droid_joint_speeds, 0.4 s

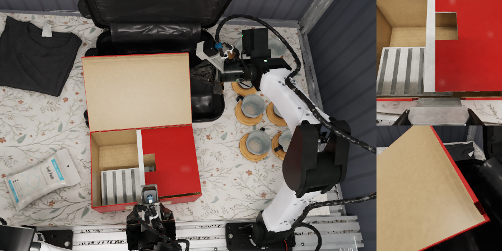R joints 8 110 83 -29 -64 -52, 414 -101 192, 13 92 -36, 99 -15 -2, 0. L joints -99 104 79 -80 -43 -109, 69 8 147, 70 7 -71, 8 -100 -1, 54. Camera 1 7 886, 35 -13 -93, -4 -99 12

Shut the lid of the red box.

[0.02, -0.39, -0.04, -0.36, 0.02, 0.01, 1.00, 0.00, 0.00, 0.00, 0.00, 0.00, 0.01, 0.86]
